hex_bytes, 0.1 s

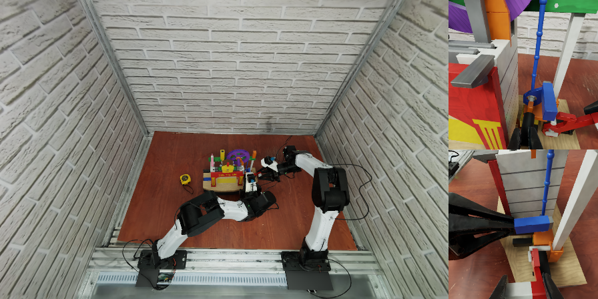R 198 806 471, -88 47 -3, -1 5 100, 34. L 124 809 445, -15 20 97, 99 -3 16, 8. Camera 915, 1 79 62, 100 -2 0

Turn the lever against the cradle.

800800800809803808AB58008008007FD80C7FDE9D
